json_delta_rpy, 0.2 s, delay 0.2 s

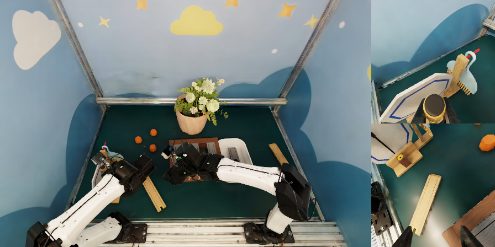R 207 116 146, 16 68 -72, 78 -53 -33, 60. L 188 367 214, 48 77 -42, 85 -53 -1, 19. Camera -125 58 890, 64 -1 -77, 0 -100 2

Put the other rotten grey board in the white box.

{"right": {"grip": 0.66}, "left": {"position": {"x": -0.8, "y": 1.5, "z": -5.2}, "rotation": {"roll": 0.0, "pitch": 0.1, "yaw": 0.5}, "grip": 0.00}}
